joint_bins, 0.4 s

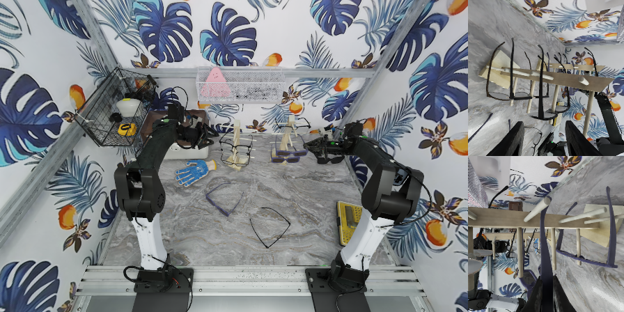R joints -14 119 96 -38 -64 21, 492 -273 185, 42 82 -39, -1 -42 -91, 12. L joints -3 119 111 -47 52 -35, 495 145 233, 31 -80 -51, 8 -51 86, 47. Camera -53 61 794, 62 0 -78, 0 -100 0

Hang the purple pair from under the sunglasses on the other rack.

131 153 167 110 132 130 0 128 128 128 128 128 128 130
